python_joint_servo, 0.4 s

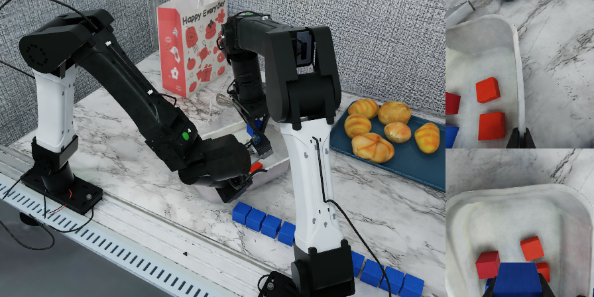R joints 45 123 109 -76 11 80, 315 -32 112, 14 -14 -98, -57 -82 4, 30. L joints -78 108 56 -6 -42 -27, 196 -69 62, 74 -24 -62, -50 -82 -27, 5. Camera -366 -326 658, 67 38 -64, 49 -87 0
right.servo_j([0.791, 2.150, 1.899, -1.319, 0.199, 1.389])
right.gripper.move(0.030)
left.servo_j([-1.362, 1.878, 0.979, -0.111, -0.739, -0.470])
left.gripper.move(0.005)

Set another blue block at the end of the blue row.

right.servo_j([0.606, 1.755, 1.421, -1.222, 0.198, 1.471])
right.gripper.move(0.014)
left.gripper.move(0.003)
